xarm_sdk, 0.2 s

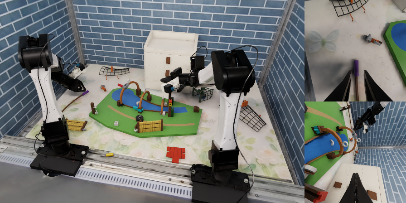R 385 -38 164, 26 92 -29, 17 26 95, 0. L 395 414 45, 54 -34 -77, -44 -89 9, 29. Camera -467 -153 704, 77 15 -62, 20 -98 0
right.set_servo_cartesian([385.1, -38.0, 163.8, 107.2, -5.4, 162.7])
right.set_gripper_position(0)
left.set_servo_cartesian([394.9, 414.0, 44.8, 173.4, -39.2, -22.2])
left.set_gripper_position(272)

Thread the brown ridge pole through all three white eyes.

right.set_servo_cartesian([387.2, -42.4, 159.9, 108.6, -5.8, 161.5])
left.set_servo_cartesian([394.5, 418.6, 42.4, 174.2, -38.9, -22.2])
left.set_gripper_position(281)
